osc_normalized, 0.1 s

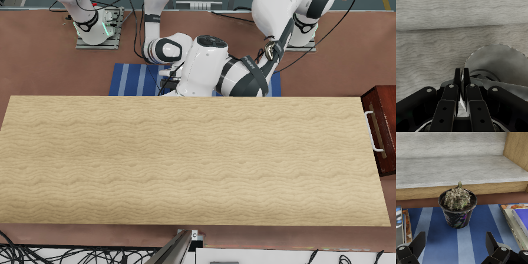R 494 -80 67, 87 -11 -48, -13 -99 0, 86. L 753 -61 369, 65 -32 -69, -24 -95 22, 7. Camera 880 27 1034, -32 -1 -95, -1 100 -1

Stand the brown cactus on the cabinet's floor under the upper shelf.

[0.067, -0.008, -0.029, 0.000, 0.000, 0.000, -0.95, 0.003, -0.005, 0.005, 0.000, 0.000, 0.000, 0.32]
